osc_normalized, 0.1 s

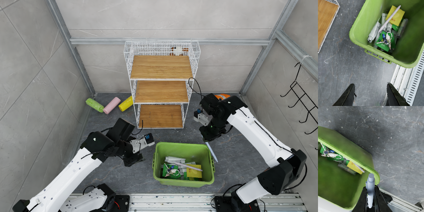R 230 -156 220, -1 12 -99, 48 -87 -11, 9. L 154 142 223, 20 -47 -86, -93 -37 -1, 47. Camera -129 59 883, 65 1 -76, 1 -100 0

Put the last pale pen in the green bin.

[-0.025, 0.093, 0.016, 0.014, -0.027, 0.059, 1.00, 0.013, 0.029, 0.006, 0.001, 0.001, 0.020, -0.08]
